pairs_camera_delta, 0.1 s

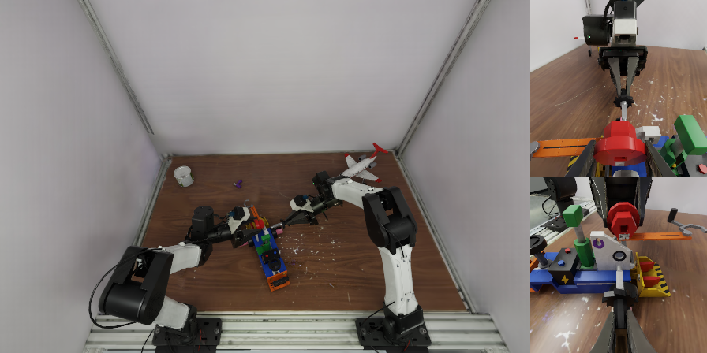R 88 163 893, -86 49 11, -34 -72 60, 13. L -33 168 841, 91 -13 38, 35 73 -59, 43. Camera 879, -4 -64 -77

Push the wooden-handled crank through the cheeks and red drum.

R: position x=+0 y=+0 z=+0 rotation rx=+0.0 ry=+0.1 rz=-0.1 grip=-13 | L: position x=+2 y=+13 z=+5 rotation rx=-1.1 ry=+0.4 rz=+0.7 grip=-10
